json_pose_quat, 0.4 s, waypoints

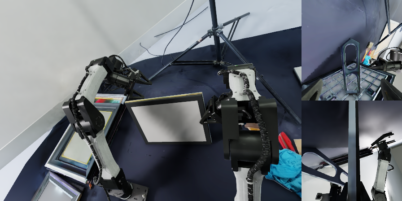R 305 -80 135, -30 76 -57, -94 -12 33, 15. L 417 185 189, 7 -72 -69, 30 -65 70, 93. Camera 2 -207 746, 48 47 -74, 25 -88 -39
{"right": {"position": [0.305, -0.080, 0.135], "rotation": [0.176, -0.614, 0.641, 0.426], "gripper": 0.015}, "left": {"position": [0.417, 0.185, 0.189], "rotation": [0.390, 0.908, 0.152, -0.025], "gripper": 0.093}}

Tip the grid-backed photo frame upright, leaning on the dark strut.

{"right": {"position": [0.302, -0.076, 0.146], "rotation": [0.185, -0.605, 0.634, 0.444], "gripper": 0.000}, "left": {"position": [0.415, 0.191, 0.172], "rotation": [0.383, 0.908, 0.164, -0.047], "gripper": 0.094}}
